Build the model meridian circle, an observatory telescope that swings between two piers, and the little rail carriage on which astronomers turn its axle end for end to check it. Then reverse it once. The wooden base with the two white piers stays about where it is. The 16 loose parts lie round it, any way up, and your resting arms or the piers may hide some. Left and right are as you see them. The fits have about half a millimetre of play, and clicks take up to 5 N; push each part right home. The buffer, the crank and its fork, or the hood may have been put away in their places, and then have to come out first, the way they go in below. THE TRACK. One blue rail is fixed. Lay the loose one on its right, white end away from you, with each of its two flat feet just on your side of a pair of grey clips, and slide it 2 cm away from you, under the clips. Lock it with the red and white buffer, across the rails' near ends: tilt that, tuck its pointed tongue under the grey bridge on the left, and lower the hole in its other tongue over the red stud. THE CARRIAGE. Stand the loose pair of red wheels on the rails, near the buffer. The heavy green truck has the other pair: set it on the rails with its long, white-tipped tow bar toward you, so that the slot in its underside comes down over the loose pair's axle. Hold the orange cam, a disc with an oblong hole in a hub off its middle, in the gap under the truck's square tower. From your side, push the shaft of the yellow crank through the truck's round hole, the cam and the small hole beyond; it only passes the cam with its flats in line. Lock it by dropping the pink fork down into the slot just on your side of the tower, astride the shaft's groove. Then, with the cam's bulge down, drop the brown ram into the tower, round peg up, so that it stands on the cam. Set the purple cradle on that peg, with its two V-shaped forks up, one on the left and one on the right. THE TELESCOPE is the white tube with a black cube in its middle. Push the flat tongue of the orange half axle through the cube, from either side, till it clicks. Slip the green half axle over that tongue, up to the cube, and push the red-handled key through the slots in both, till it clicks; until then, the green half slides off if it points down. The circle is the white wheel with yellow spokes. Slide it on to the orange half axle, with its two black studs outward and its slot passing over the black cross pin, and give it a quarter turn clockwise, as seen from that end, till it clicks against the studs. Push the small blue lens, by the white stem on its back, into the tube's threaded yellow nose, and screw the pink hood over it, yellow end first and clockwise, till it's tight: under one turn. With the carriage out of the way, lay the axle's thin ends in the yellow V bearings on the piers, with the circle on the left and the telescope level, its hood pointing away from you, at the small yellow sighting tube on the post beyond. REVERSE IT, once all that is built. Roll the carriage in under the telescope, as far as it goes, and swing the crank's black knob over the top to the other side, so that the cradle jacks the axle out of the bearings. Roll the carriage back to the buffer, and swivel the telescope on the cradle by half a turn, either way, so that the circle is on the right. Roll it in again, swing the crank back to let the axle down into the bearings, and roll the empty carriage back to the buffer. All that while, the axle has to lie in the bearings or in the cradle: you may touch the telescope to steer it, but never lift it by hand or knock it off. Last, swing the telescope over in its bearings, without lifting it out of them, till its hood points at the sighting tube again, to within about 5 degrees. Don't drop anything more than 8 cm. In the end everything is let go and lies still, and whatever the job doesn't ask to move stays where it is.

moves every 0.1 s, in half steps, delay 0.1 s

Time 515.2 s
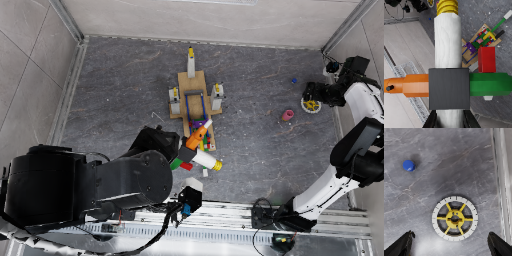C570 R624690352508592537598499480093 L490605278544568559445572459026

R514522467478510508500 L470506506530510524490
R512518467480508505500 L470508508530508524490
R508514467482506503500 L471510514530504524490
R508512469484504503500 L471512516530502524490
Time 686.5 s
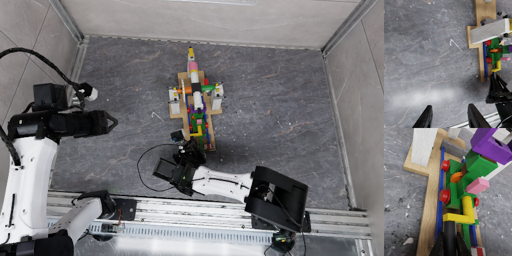C570 R500692306514551585590457512014 L436659312538585535591459499042

R494506525
R494506526
R492506531
R492508529
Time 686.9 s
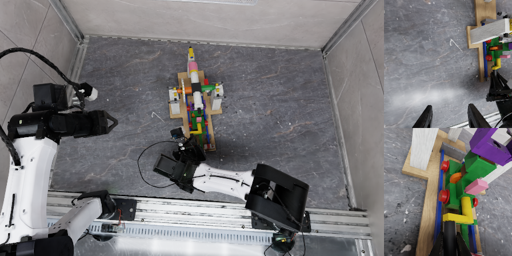C570 R499692309513551585589457512014 L436659312538585535591459499042

R492510523
R493512517
R493514513
R493514511
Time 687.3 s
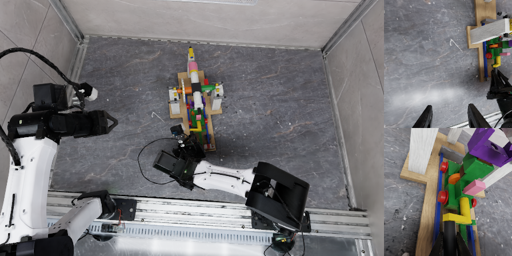C570 R499691310514551585589457512014 L436659312538585535591459499042

R493514511
R493514511
R495512508
R496504506
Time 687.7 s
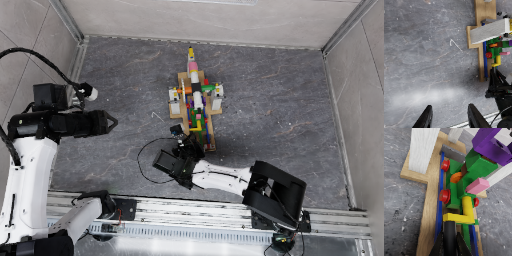C570 R499692311514551585589456512015 L436659312538585535591459499042

hold
hold
hold
hold
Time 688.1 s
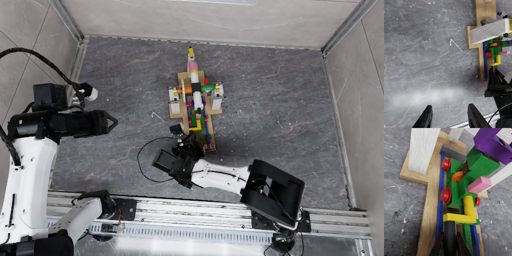C570 R499693312514551585589456511015 L436659312538585535591459499042

hold
R499498508
R497500518
R498498526
R496498528
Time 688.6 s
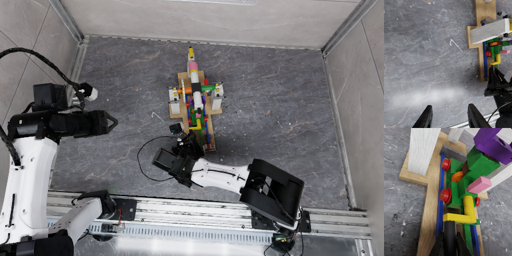C570 R499693313515551585589456511015 L436659312538585535591459499042

R498498528
R498498526
R497500520
R499500516
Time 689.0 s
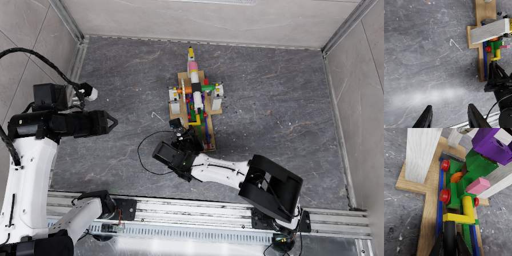C570 R498692317515550585589456511015 L436659312538585535591459499042

R499502512
R499502512
R499502514500500502500
R499500514
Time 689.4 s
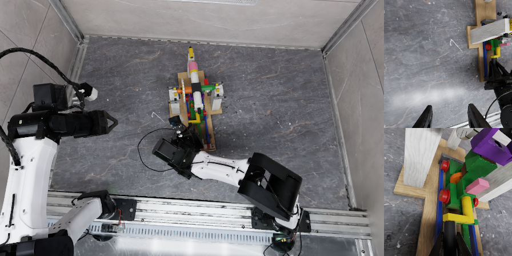C570 R498692320515550585589456511015 L436659312538585535591459499042

R497500514
R499500510
R499500508
hold
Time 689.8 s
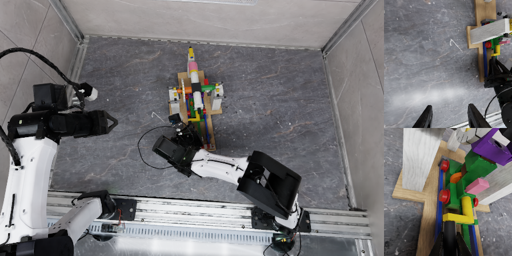C570 R498692321515550585589456511015 L436659312538585535591459499042

hold
hold
hold
hold
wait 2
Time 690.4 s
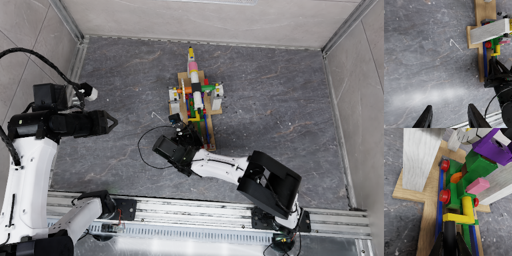C570 R498692321514550585589456511015 L436659312538585535591459499042

hold
R502490502502500504500
R504480502504500506500
R508472501509498507500
R514464503513496511500
R518456503515494517500
R522450504517496521500
R526452506516498527500
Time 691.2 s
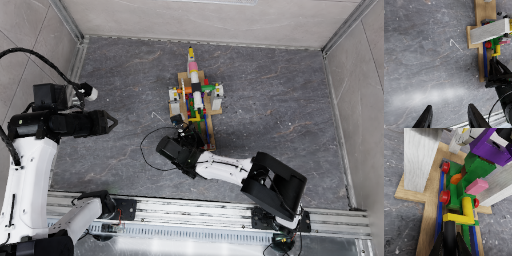C570 R498691321509549587591460513015 L436659312538585535591459499042

R531458508512500531500
R533466508507502536500
R533472508503504538500
R528478506501504536500
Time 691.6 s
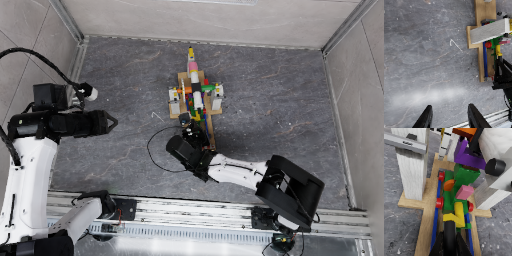C570 R501687321500546589596474514015 L436659312538585535591459499042

R528486506499504542500
R528490504497504546500
R524492504499504538500
R518494503498504524500
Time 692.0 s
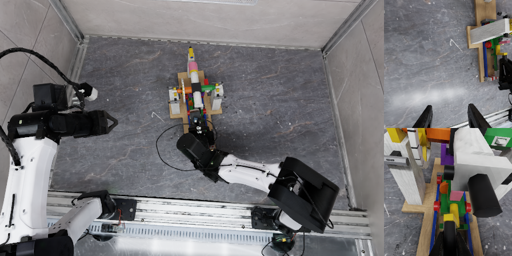C570 R504685322491546588599492514015 L436659312538585535591459499042

R512496503499504514500
R512496503501504510500
R514496503501504508500
R514496503500504506500
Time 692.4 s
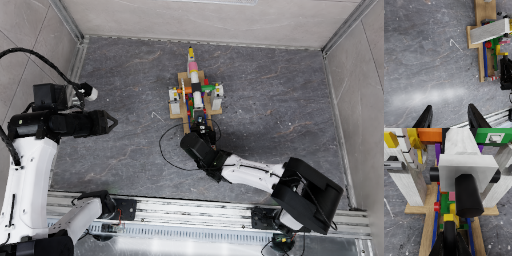C570 R504685322489546588599498514015 L436659312538585535591459499042

R514496503500504506500
R514496503500504506500
R514496503500504506500
R514496503500504506500
R514496503500504506500
R514496503500504506500
R514496503500504506500
R514496503500504506500
R514496503500504506500
R514496503500504506500
R522498504503508490500
R530502504504512474500
R536502505501512488500
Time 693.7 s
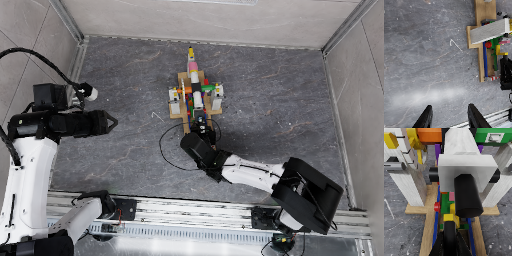C570 R504685322489546588599498514015 L436659312538585535591459499042

R541504507500512504500
R543508507497510520500
R547510507496510530500
R547514507492510535500
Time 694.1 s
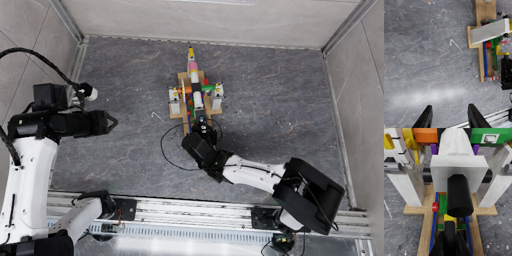C570 R505685322488546588599501513015 L436659312538585535591459499042

R540518505493508537500
R538522503492508535500
R538526503492508533500
R532524502492506523500
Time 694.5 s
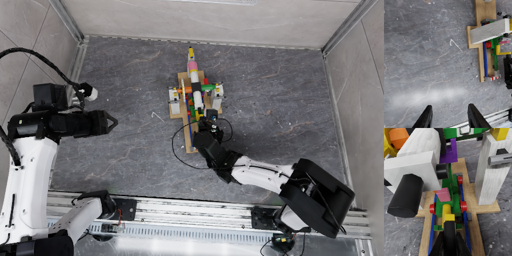C570 R509685323481544588598519512015 L436659312538585535591459499042

R528526500489504519500
R524524498489502519500
R516516497491502517500
R510508497495502512500
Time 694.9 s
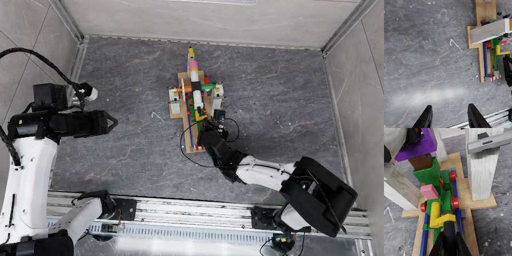C570 R513689323479547586596526509015 L436659312538585535591459499042

R506502496499502508500
R506502496499502508500
R506502496499502508500
R506502496500502506500
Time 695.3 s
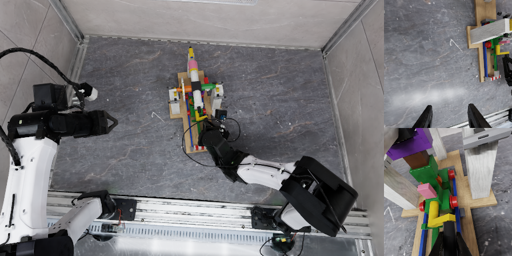C570 R513689323478547585595529509015 L436659312538585535591459499042

R506500496
R506500496
R506500498
R506500498
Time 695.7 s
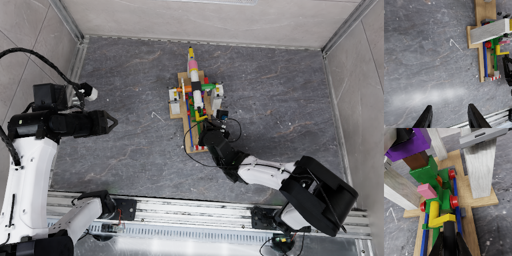C570 R513689323476546585594532509015 L436659312538585535591459499042

R506500498
R506500498
R506500498
R504500498
R504500498
R504500498
R504500498
R504500500
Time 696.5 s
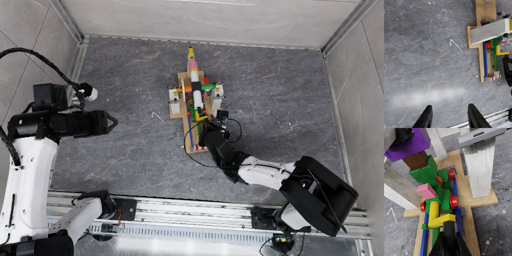C570 R513689323476546585594532509015 L436659312538585535591459499042

hold
hold
hold
hold
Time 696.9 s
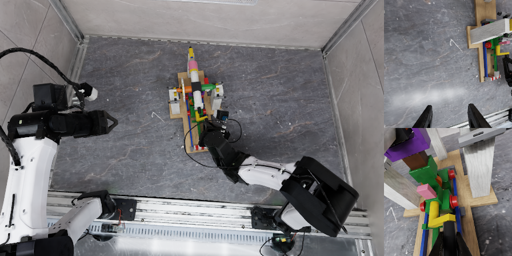C570 R513689323476546585594532509015 L436659312538585535591459499042

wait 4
R502504502494498506500
R502506500491494513500
R502510500487490521500
R500514498484488525500
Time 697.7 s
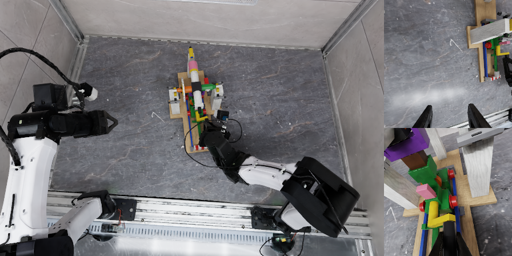C570 R514689323475547585594533509015 L436659312538585535591459499042

R500520498483488521500
R500522498487490515500
R498524498489490511500
R498528498491492509500
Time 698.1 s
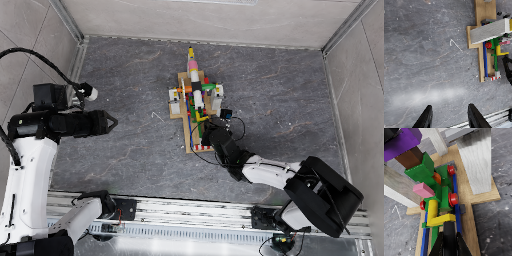C570 R514690323470549582591540510015 L436659312538585535591459499042

R498526498492492507500
R498524498492494507500
R498524498494494504500
R498524498494494504500
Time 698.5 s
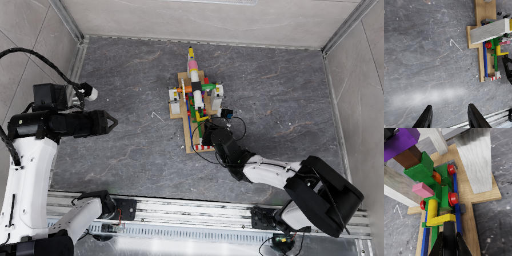C570 R514691323468549581590542510015 L436659312538585535591459499042

R498524498494494504500
R498522498494494504500
R498520496494494502500
R496514496494496500500
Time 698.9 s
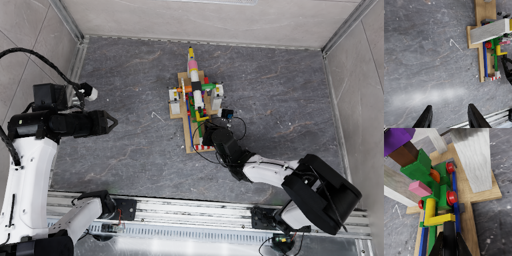C570 R515692323467549581589544510015 L436659312538585535591459499042

R496510494
R496508494
R496508494
R496506494
R496506496
R496504496
R496504496
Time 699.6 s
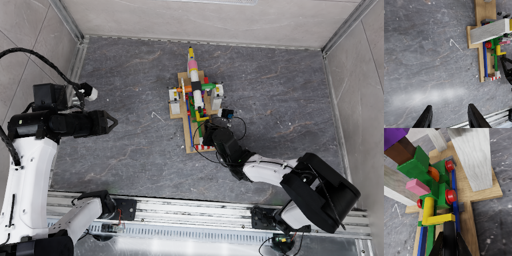C570 R515693323466550580589544510015 L436659312538585535591459499042

R498504496
R496502496
R496502496
R498502496
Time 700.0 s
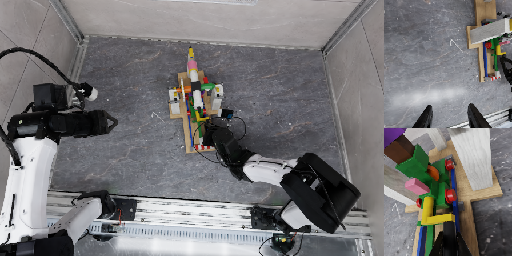C570 R515693323466550579589544510015 L436659312538585535591459499042

R498502496
R498502496
R498502496
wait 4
R497500492500498502500
R497498488
R501498484
R503498480
R502498476
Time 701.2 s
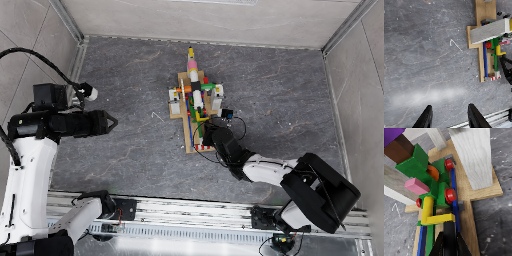C570 R515693323466551579589544510015 L436659312538585535591459499042

R502498476
R504498476
R504498476
R504498474
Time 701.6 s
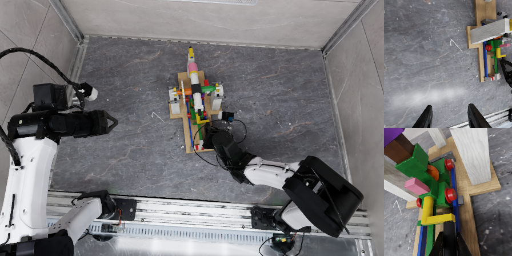C570 R515693320466551579589545509015 L436659312538585535591459499042

R504496476
R503498480
R503498486
R501496492
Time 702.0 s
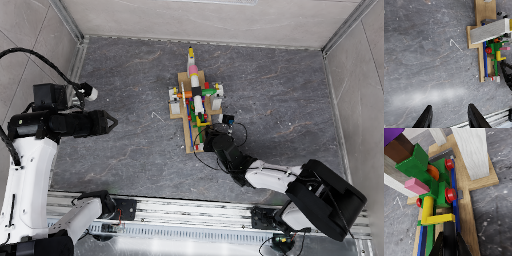C570 R515693318466551579589544509015 L436659312538585535591459499042

R501496492
R501496492
R501496492
R502496494
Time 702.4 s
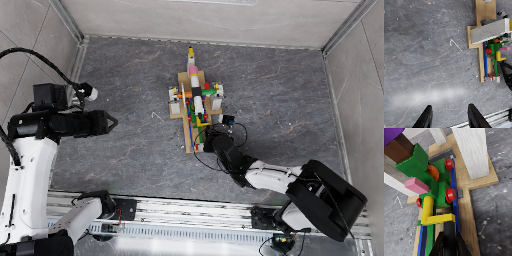C570 R515693317466551579589544510015 L436659312538585535591459499042

hold
hold
hold
R500496502
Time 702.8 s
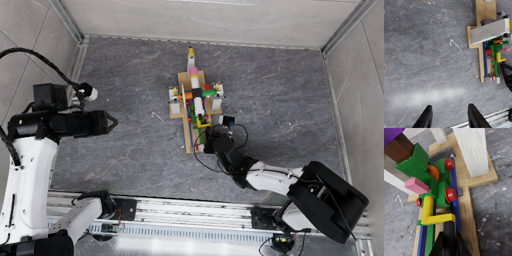C570 R515693316466551579589544510015 L436659312538585535591459499042

hold
R500498502
R500498502
R500498504
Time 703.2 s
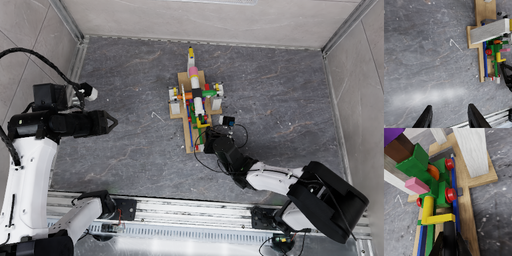C570 R515693316466551579589545510015 L436659312538585535591459499042

R500498504
R500498504
R501496492
R501496480
R504496472
R504496468
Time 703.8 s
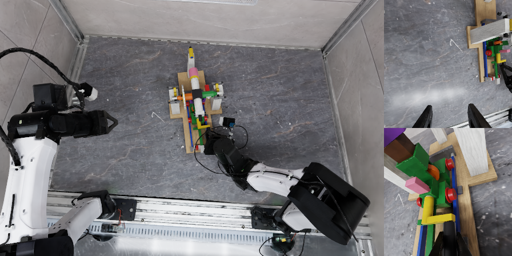C570 R515693314465551579589544511015 L436659312538585535591459499042

R504496470
R504496470
R504496472
R504496472
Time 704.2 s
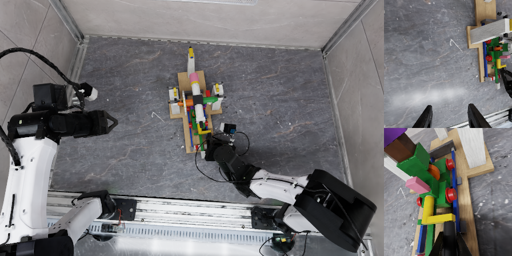C570 R516693309465551579589544512015 L436659312538585535591459499042

R504496472
R504496470
R504496470
R504496472
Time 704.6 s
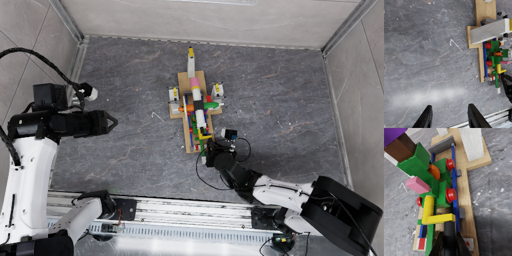C570 R517693304465551579589544512015 L436659312538585535591459499042

R504496472
R504496472
R504496472
R502496476
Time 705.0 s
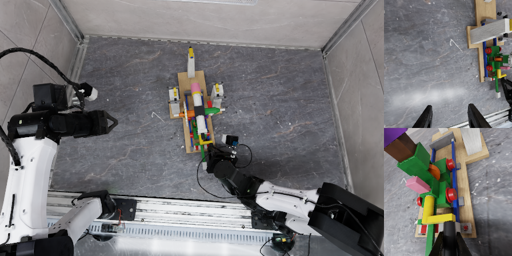C570 R517693299465551579589543512015 L436659312538585535591459499042

R503496482
R501498486
R501498488
R501498488
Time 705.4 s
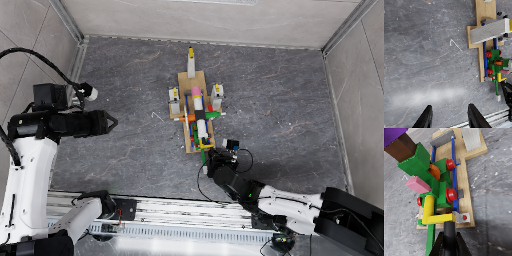C570 R518693296465550579589543512015 L436659312538585535591459499042

R501498488
R501498488
R501500488
R501500490
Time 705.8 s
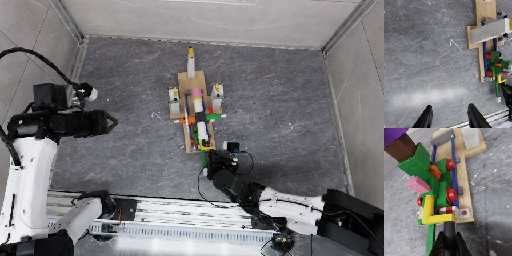C570 R518693294465550579589544512015 L436659312538585535591459499042

R502498494
hold
hold
hold
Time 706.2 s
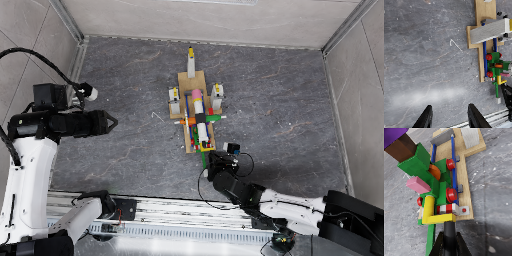C570 R518693293465550579589544512015 L436659312538585535591459499042

hold
hold
hold
hold
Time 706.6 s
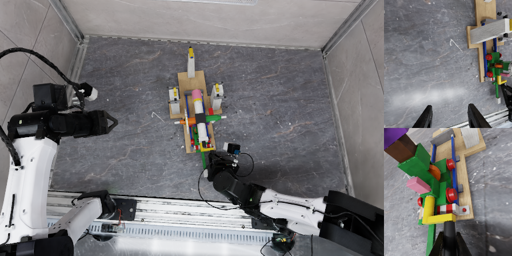C570 R518693293465550579589544511015 L436659312538585535591459499042

hold
hold
hold
R500500502498500502500 L507490508500506502460
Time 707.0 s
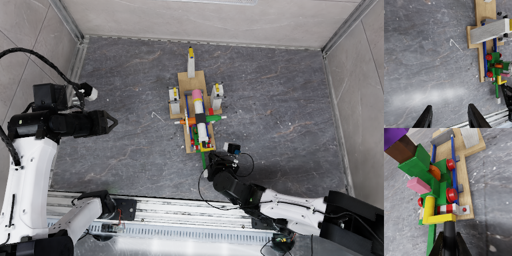C570 R518693293465550579589545511015 L436659312538585535591459499042

R498500504499498508500 L513480515500512506460
R498500502499500512500 L522468527501520508481
R498500500497498516500 L528466530499524512500
R498500500497498520500 L532468530497526514500
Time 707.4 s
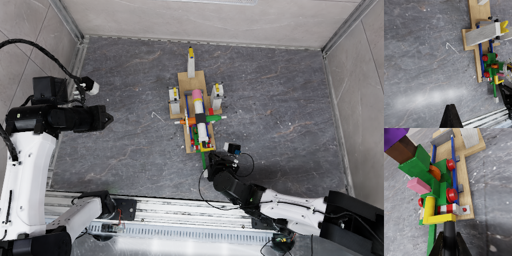C570 R518693293465549579588546510015 L438654315539585535592461493000

R498500500498498522500 L534470528497528516500
R498500500497498518500 L536472526497530516500
R498502500499498512500 L536474526495530518500
R498502500499498508500 L540478523495530518500
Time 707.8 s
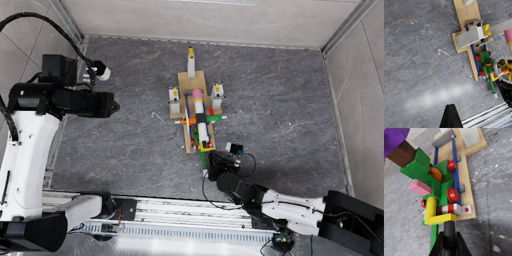C570 R518693293461547579584553510015 L445647321539587531592467479000

L542480521495530518500
L543484517497530518500
R498504500 L543488517497530518500
L545492515497530518500
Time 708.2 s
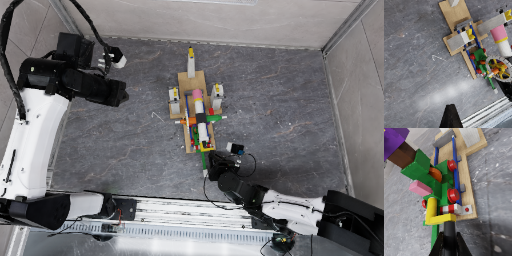C570 R518693293460546579583555510015 L453641326537589526589473464000

L547496515497530520500
L551502510497530520500
L551506508499530520500
L553510506499528518500
